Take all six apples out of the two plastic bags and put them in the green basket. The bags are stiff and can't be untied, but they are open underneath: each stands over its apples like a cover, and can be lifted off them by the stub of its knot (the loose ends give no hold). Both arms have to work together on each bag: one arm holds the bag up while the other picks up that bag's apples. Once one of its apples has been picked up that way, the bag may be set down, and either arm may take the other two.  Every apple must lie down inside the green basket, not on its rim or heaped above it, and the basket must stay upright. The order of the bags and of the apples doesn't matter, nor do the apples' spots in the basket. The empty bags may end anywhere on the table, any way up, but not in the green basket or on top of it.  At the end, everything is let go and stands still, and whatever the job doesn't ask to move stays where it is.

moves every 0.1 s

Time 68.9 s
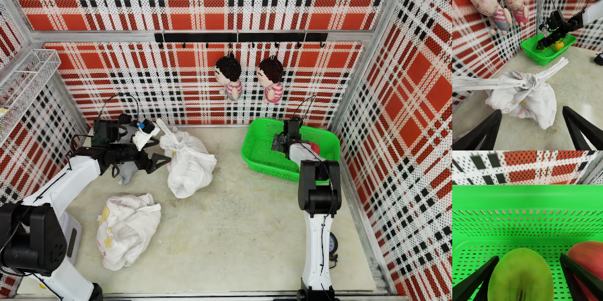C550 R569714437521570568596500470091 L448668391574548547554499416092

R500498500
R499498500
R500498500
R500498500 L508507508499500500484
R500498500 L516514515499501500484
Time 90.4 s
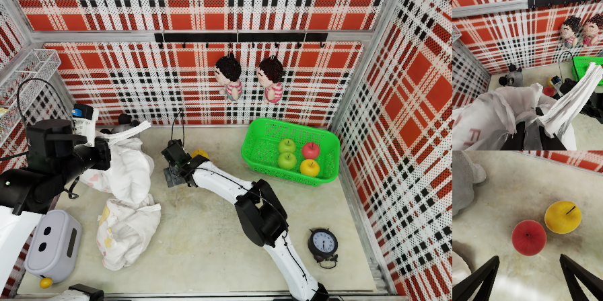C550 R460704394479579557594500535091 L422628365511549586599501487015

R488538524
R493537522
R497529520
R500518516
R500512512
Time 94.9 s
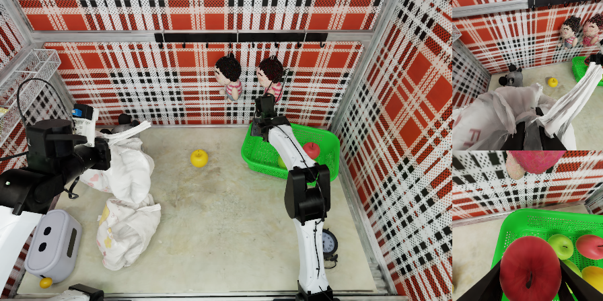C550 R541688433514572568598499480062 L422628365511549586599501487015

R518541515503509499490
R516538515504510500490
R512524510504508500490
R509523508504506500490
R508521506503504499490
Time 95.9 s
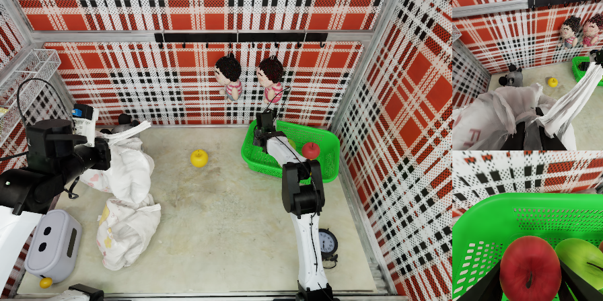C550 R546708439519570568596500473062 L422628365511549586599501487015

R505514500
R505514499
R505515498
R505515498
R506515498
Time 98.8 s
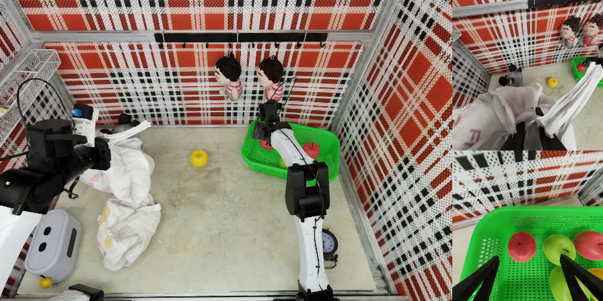C550 R548694435522572566595498470091 L422628365511549586599501487015

R474437482503485501500
R465439479502482501500
R455444479503480501500
R449451478504480501500
R446463479504480501500
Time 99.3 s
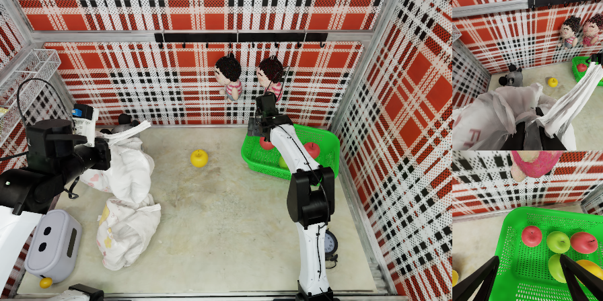C550 R538681428512573568599498485091 L422628365511549586599501487015

R446473479503480501500
R446482481502480501500
R446486483503481502500
R447488485504481502500
R447487487505481503500
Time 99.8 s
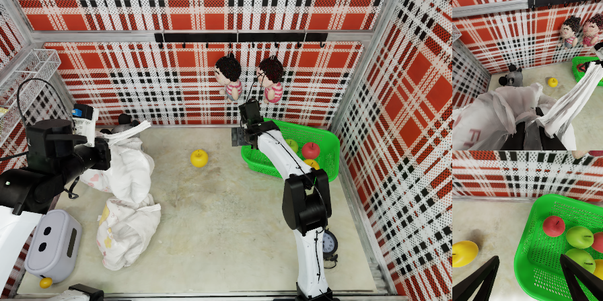C550 R521685420500576565600497504091 L422628365511549586599501487015

R447487490506481503500
R448487491507481504500
R448490491507481504500
R448493490507481504500
R448494492507481504500
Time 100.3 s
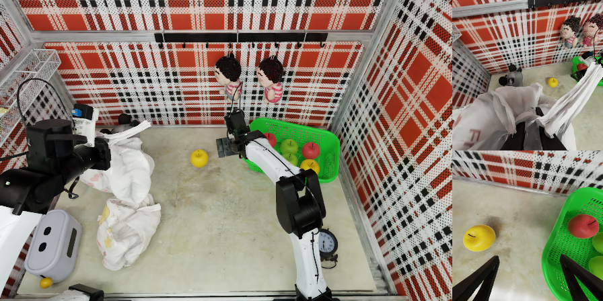C550 R506692415488577563598498522091 L422628365511549586599501487015

R448497492506481504500
R449500493506480504500
R449508493505480504500
R461507495504484503500
R462511496503485503500
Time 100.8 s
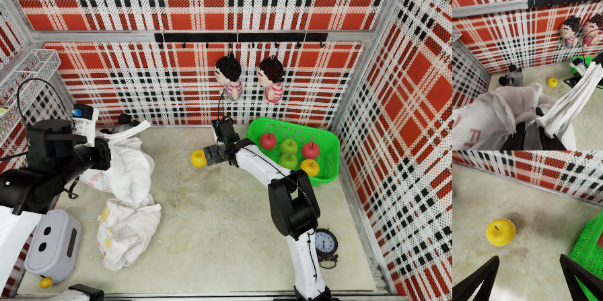C550 R494696412476575561593499537091 L422628365511549586599501487015

R464511496503486502500
R464510496503486503500
R469507495502488502500
R471505495502489502500
R474503497503491502500
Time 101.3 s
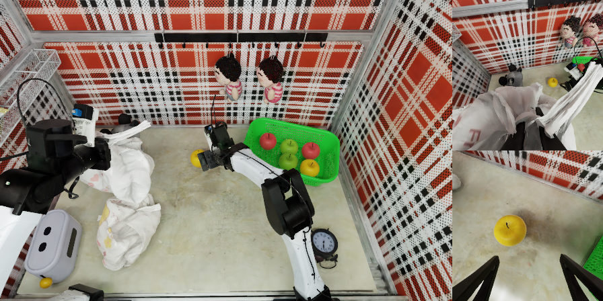C550 R487701411471575559589499545091 L422628365511549586599501487015

R474502497503491503500
R474502497502491503500
R476503496502492502500
R476503496502492502500
R476501496503492502500
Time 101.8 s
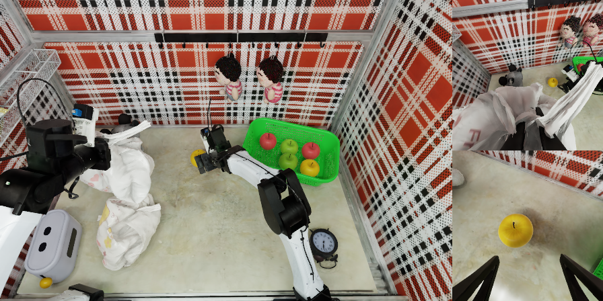C550 R484704410469576558588500547091 L422628365511549586599501487015

R476500497503492502500
R479499497502493502500
R482499497502493502500
R484497498502494502500
R484494498502494503500
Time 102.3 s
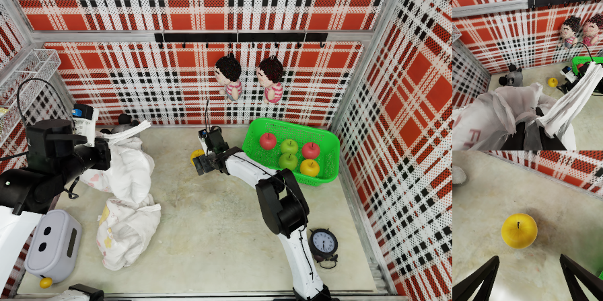C550 R482705410468575558587499549091 L422628365511549586599501487015

R484495498502494503500
R484495498502494503500
R486495499502495502500
R490496500502496501500
R494497501
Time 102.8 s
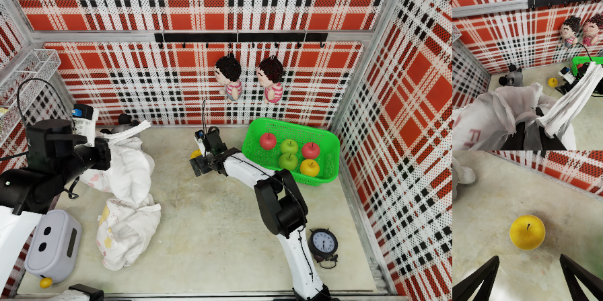C550 R479705409464575556585500553091 L422628365511549586599501487015

R498496503
R499495503
R500495503
R500496502
hold
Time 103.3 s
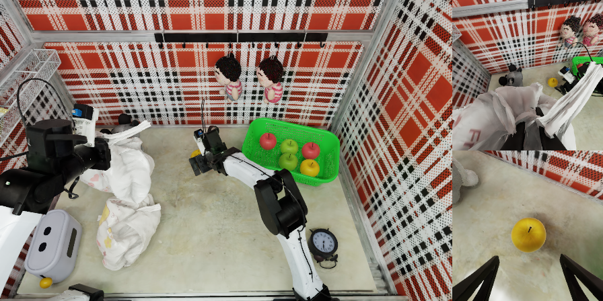C550 R478704409463573557584500554091 L422628365511549586599501487015

hold
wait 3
R496510507
R490519515
R486528521
R485533521
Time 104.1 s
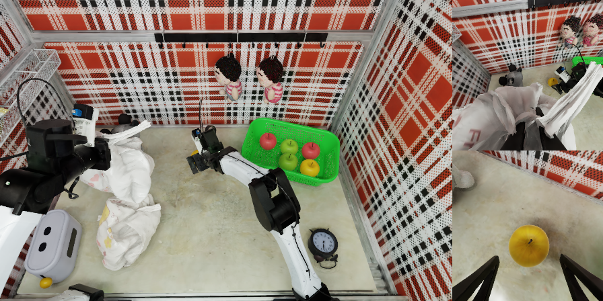C550 R475709415463573557584500554091 L422628365511549586599501487015

R487529517
R489521515
R492512510
R494508506
R497506501499500500460
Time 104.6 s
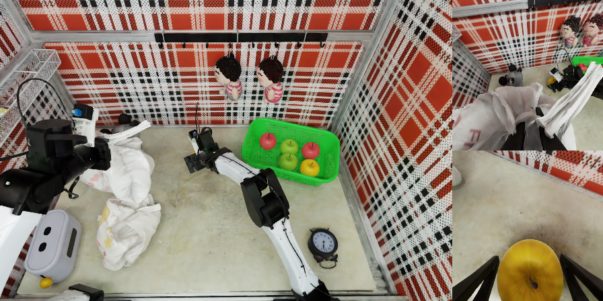C550 R471716421463572558584500554083 L422628365511549586599501487015

R499506498498500499460
R500506497498500499477
R500506497498500499489
R500506496498500499489
R500506496498500499489
R504493494
R508479492
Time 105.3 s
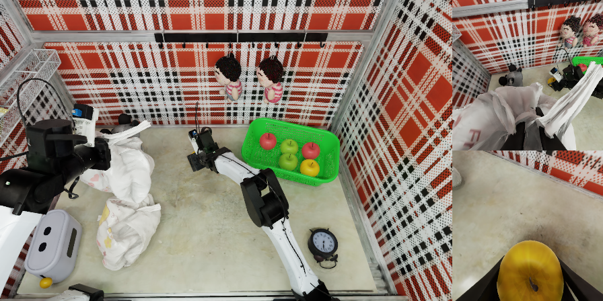C550 R471716421463573558584500554063 L422628365511549586599501487015

R513467490
R517454489
R521444490500501500490
R523436492
R529438496501506501490 L514501505500503500490
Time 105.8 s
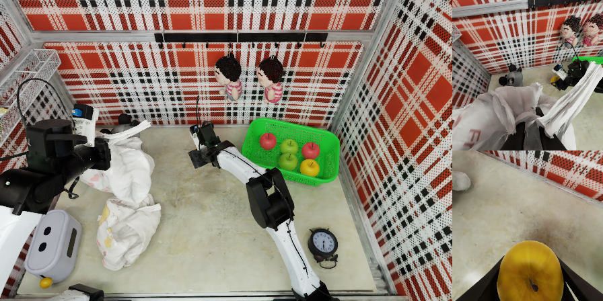C550 R474705417464575556585500553063 L422628365511549586599501487015

R534444497500509501490 L528501510500506500490
R539450499499512500490 L539502515501508500490
R541451500499515501490 L543499518501508499490
R543447502500516501490 L540493518503506498490
R545444503501517502490 L539488518504506498490
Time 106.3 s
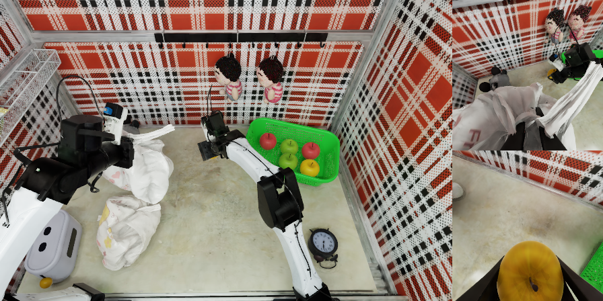C550 R486695417473578556590501543063 L438632370521553582597501474015

R547444502501517502490 L539488517505506498490
R548446501501517501490 L540489518504506498490
R550451499501517501490 L541491518504506498490
R550454498501517500490 L541491518504506498490
R551458496500517500490 L541493518503506498490
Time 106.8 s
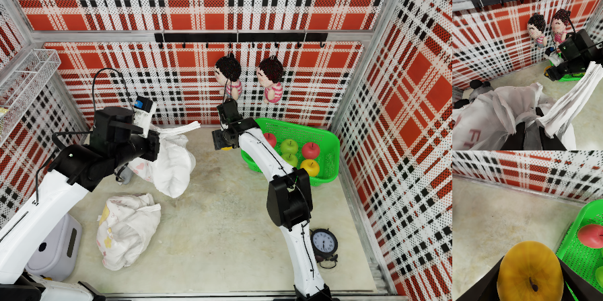C550 R501685419483580557597502526063 L454633376531552580593501464015

R552458497501517500490 L541494518503507498490
R553464497501517500490 L541497518503507498490
R554468496501517500490 L541502517503508498490
R553477497502517500490 L538511515503509498490
R551484497502517500490 L535517515503509498490
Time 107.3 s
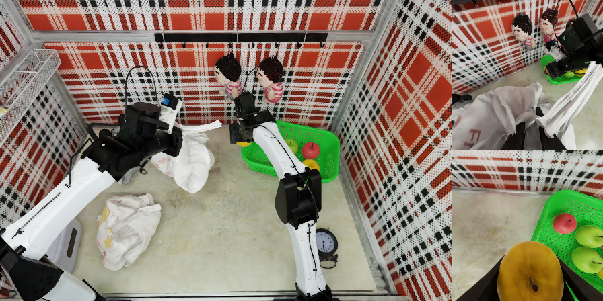C550 R518682420495583556600501507063 L468637382537551577590501456015

R548494497502517500490 L524525512503510498490
R545502499502517500490 L516535510503511499490
R541508502503517500490 L505540506502512499490
R538509504503517500490 L496535504503512498490
R535509505504517500490 L489525501505512497490
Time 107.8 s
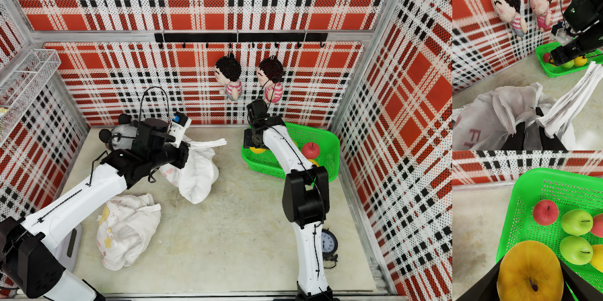C550 R531691419505586551600500491063 L471655385544555571585500448015

R533512506505517500490 L487515498508513496490
R530521506503517500490 L488511495509514495490
R528527505502516499490 L489512496509514496490
R521517506503512499490 L496503497508511496490
R517524505502509499490 L499504497507510497490
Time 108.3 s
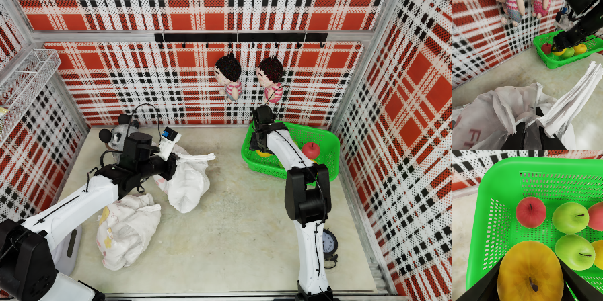C550 R539700420513585551597500475063 L462670384552554566579498439015

R515525504502506499490 L501503497507509497490
R515526504502505499490 L499508497506508498490
R514519503502504498490 L499504497505506498490
R512515504502504498490 L502501499506505498490
R511512503502503499490 L503501499506504498490
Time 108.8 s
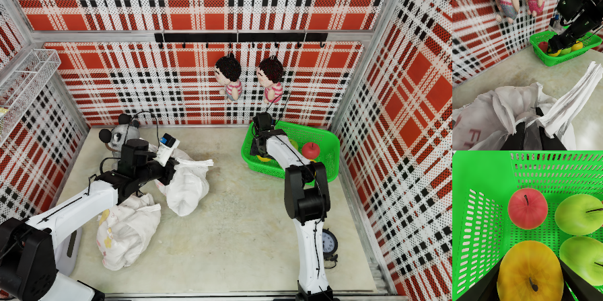C550 R541707421514585551596500473063 L461675383557552564576498435015

R510513503502503499490 L502503499505503499490
R511515500501503498490 L501504500503503499490
R511514500500503498490 L501503501503502499490
R511513500500503498490 L501504501503502499490
R511512501501503498490 L502508500
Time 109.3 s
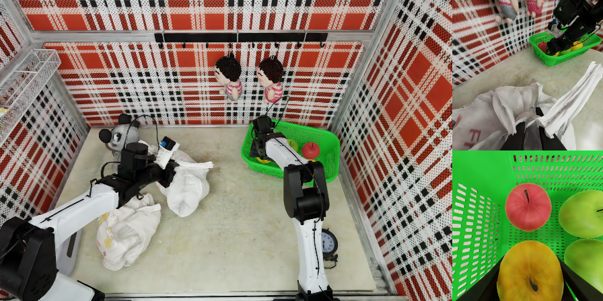C550 R541711422514585552596501473063 L461677383558550565575499434015

R511512500501503498490 L501509500
R511510499500503498490 L502507500
R511507499500503498490 L502505500
R511504499500503498490 L502505501
R511502499501503498490 L502504500
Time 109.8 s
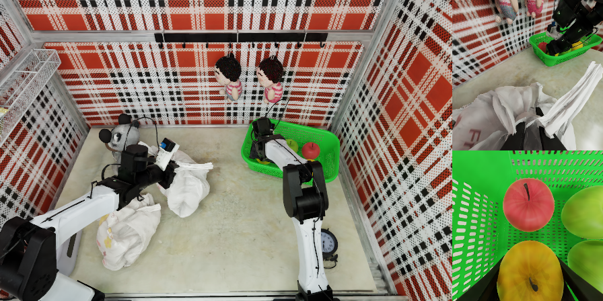C550 R541714422514585552596501473063 L461678383558549565575499434015

R511502499501503498530 L502505500500502500540
R511502499501503498530 L501505500500502500540
R510501498500502499520 L501505500500502500540
R507499499 L500504500500501500521
R503498499 L501502499500501500515
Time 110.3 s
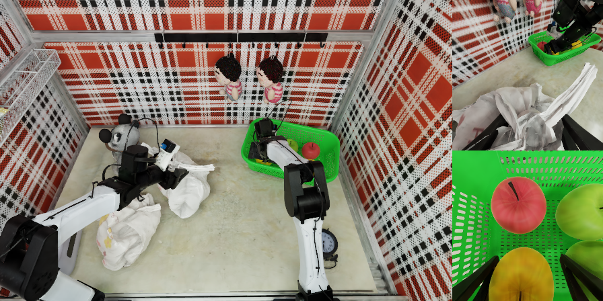C550 R544715422516584551596500471091 L461679383559549564574499433070

R500497499 L501500500500500500506
R499497499
R499496500
R499496500
R499496500
R499496500
R499496500
R499496500
R499496500
R499496500
R499496500
R499496500
R499496500
R499497500
